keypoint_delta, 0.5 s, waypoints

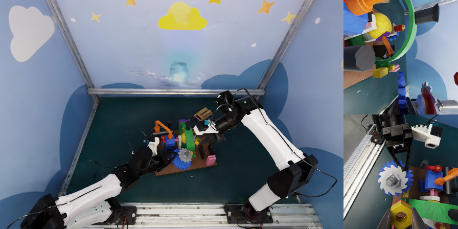R 127 600 361, -70 69 -19, -34 -9 94, 25. L 23 696 340, 80 33 51, 39 -92 0, 8. Camera 879, 1 77 64, 100 -2 0

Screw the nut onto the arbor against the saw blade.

R477513476493490500494486471 L500500500497507500503492500
